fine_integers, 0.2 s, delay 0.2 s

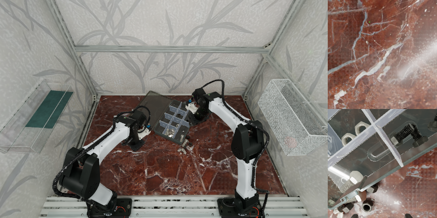R 405 -119 116, 10 20 -97, 46 -88 -13, 40. L 267 204 107, 11 1 -99, -69 -72 -9, 37. Camera -117 51 886, 63 0 -77, 0 -100 0
40541,-11918,11614,-28774,-6923,-2187,4023,26734,20359,10657,-28640,11460,-1527,3655

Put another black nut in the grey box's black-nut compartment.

33133,-10858,8374,-23769,-19082,-1955,4112,26702,20426,10752,-28654,11391,-1657,3742
